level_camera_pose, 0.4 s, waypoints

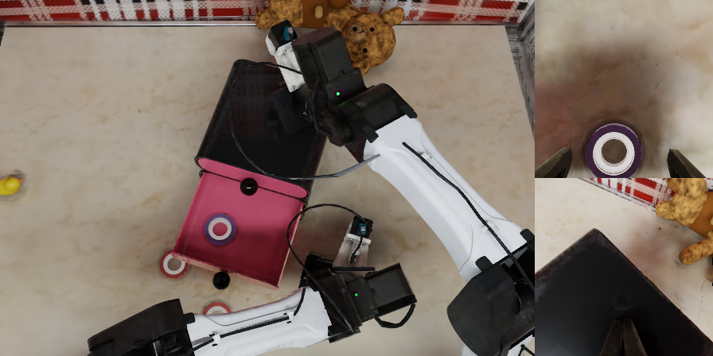R 38 688 423, -34 74 58, 86 0 51, 0. L 141 850 168, 17 86 48, 95 -2 -30, 80. Camera 885, 1 93 37, 100 -1 0
R510672356466574558586500551000 L535713292517586548595498470080

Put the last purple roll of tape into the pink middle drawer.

R510676355467577555586500550000 L534717292514587547595501470080
